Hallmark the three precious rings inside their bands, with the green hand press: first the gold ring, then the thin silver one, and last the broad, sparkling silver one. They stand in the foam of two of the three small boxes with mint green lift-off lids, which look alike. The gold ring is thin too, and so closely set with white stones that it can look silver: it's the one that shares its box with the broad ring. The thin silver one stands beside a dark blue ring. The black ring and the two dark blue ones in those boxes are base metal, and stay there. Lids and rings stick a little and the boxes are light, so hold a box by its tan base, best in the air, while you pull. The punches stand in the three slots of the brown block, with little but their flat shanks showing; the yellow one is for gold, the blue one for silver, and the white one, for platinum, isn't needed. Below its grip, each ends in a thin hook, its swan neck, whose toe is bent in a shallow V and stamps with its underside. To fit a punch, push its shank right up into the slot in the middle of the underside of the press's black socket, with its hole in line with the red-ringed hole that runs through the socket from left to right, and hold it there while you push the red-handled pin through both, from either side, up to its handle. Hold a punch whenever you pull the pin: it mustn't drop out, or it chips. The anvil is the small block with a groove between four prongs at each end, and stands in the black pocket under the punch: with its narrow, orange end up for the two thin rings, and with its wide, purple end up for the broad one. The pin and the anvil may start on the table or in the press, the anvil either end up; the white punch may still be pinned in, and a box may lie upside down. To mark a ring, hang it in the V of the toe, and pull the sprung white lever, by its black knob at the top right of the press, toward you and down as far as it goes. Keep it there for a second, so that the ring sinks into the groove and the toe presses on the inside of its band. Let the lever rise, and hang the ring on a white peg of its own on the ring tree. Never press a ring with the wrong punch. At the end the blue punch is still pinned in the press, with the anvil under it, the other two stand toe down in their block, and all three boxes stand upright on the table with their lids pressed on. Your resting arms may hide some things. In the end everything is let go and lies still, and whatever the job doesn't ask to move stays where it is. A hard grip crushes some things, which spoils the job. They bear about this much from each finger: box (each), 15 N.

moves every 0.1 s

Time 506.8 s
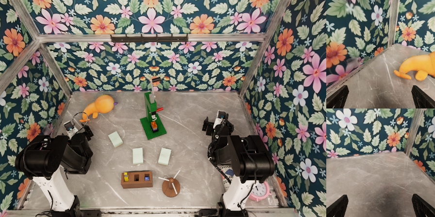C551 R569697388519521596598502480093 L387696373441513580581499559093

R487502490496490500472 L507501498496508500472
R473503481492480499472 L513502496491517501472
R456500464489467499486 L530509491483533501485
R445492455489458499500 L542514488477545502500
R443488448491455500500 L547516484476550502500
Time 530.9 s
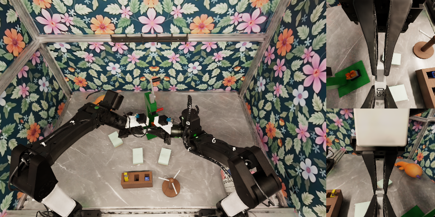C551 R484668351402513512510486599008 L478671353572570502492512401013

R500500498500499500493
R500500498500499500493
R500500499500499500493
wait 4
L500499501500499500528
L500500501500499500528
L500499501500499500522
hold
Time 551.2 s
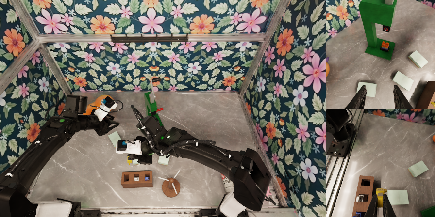C551 R466676324426568498489491599008 L448664363560564548564497423040

R543471530518486528493 L536496491520521504500
R544473528520487528493 L550493489527529505500
R545477525520489525493 L557494484530532504500
R545480524519491523493 L558495482530532503500
R538486518516493518493 L555497479528530502500
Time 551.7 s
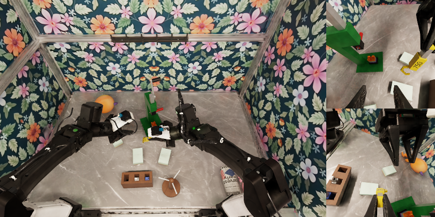C551 R488668344408539506492465593008 L467667354572557539532523408040

R531492512512495514493 L552498477526529501500
R517495500507495509493 L541497480521523500500
R506497493504495505493 L532498483516518500500
R501499490502496503493 L519498492511511499500
R501501490500497501493 L511499497507506499500
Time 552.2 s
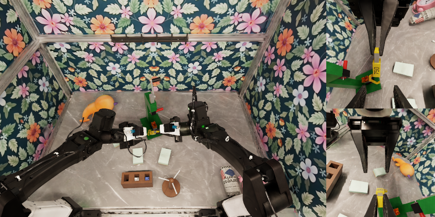C551 R494666348405530508493456590008 L480667346580552531509541409040

R502503491 L506500500504503499500
R502504491 L505500500502503499500
R502504492 L504500500502502499500
R501504495 L504501500
R501503497 L504501500
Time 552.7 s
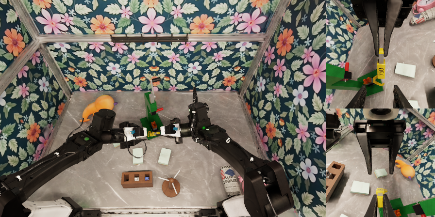C551 R494666346405529506492456589008 L480667346581550532508543410040

R500503498 L503502499
R500502499 L502502500
L501503500
L500503500
L500502500
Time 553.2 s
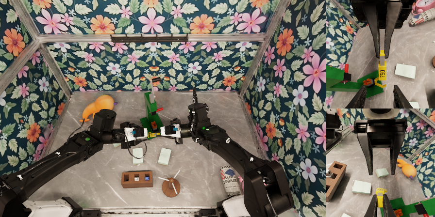C551 R494667346405530506492457590008 L481667346581550531507544410040

hold
hold
L508506503499501498500
L517511505498501497500
L523516507498501497500
L523514508498500497500
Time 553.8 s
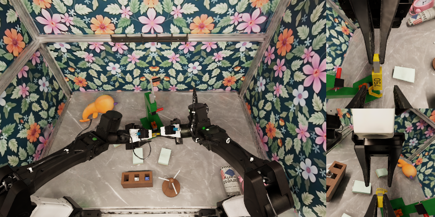C551 R494667345405530506492457590008 L486672347582550527505541409040

L515505508500499497500
L507497507501498497500
L501493506501497498500
L500494505501497499500
L499495504500497499500
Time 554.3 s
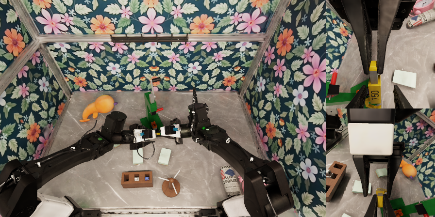C551 R494667345405530505492457590008 L489674348583549526504541409040

L499495504
L499495504
L499496504
L500496503
L500496502
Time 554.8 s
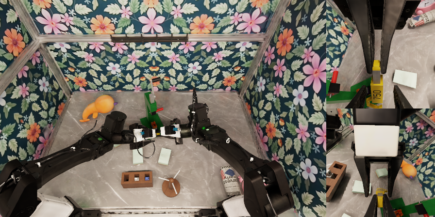C551 R494667345405530505492457590008 L489674348583549528507540409040

L500496502
L500496501
L501496500
L500496501
L500496501
L501496500
L500497500
hold
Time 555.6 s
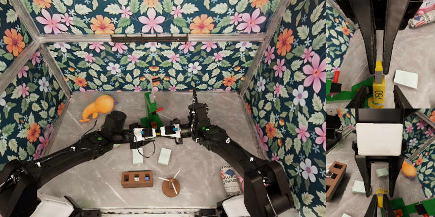C551 R494667345405530505492457590008 L489673349583548528507541409040

hold
hold
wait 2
L500500500501500500460
L500500500501500500460
L500500500500500500482
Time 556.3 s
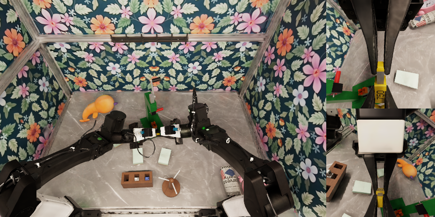C551 R494667345405530505492457590008 L489672349583548529508541409013

L500501499500501500488
L500501499500501500488
L500501499500501500488
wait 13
R500500501501500500528
R500500501501500500528
R500500500500500500521
R501502498 L499502502
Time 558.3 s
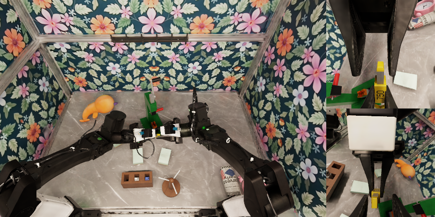C551 R494666346405529506492456589034 L489672348584547527505541409013

R501502498 L499502503
R501502498 L499502503
R513499496 L499502503
R525496494498499500500 L498502503
R531491495495499502500 L499502503
R531485495494500504500 L499502502
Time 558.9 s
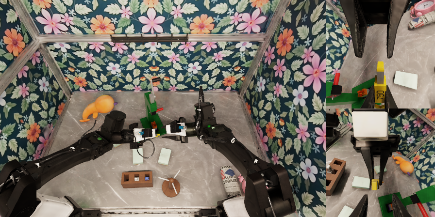C551 R501665347405530509495458590034 L489672348584547527506542409013

R523486502485502507500 L499501502
R517490508477505510500
R511497518468508512500 L505500516501487497490
R507505527461510513500 L511498530504476494490
R501511534456510513500 L513502544505462488490
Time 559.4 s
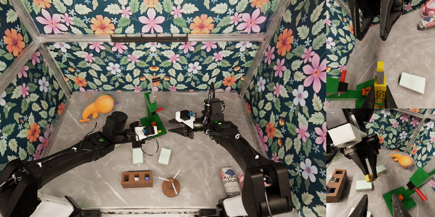C551 R507663354403523512509486599034 L491672352581545539518544412013

R498512536455511514500 L511506554506452484490
R495510536455510514500 L505511554506448482490
R494507537457510515500 L500508551507447481490
R494507537457510515500 L495504544509449480490
R494507536458510515500 L492502538510450480490
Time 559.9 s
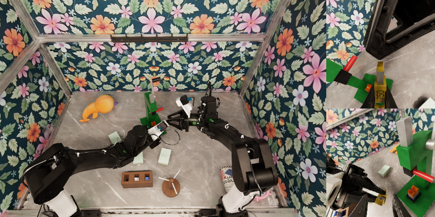C551 R505669368403516516521542588034 L497684366553534578566542437013

R496506535458509515500 L492496535513451479490
R497506534459509516500 L494490532515451478490
R500508533459510516500 L493488527517453476490
R502509532459510517500 L491491521517454475490
R504509532460511517500 L484498515516457474490
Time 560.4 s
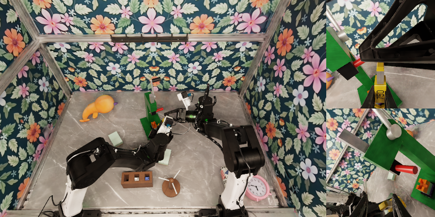C551 R503675379402509520518585550034 L501687376510513599594530487013

R505508533461511518500 L480504510515459473490
R503509531463510517500 L474513505514464476490
R500510528466510517500 L473521501512468478490
R499510523473508513500 L477522499509476484490
R498509518479506511500 L483519499506483488490
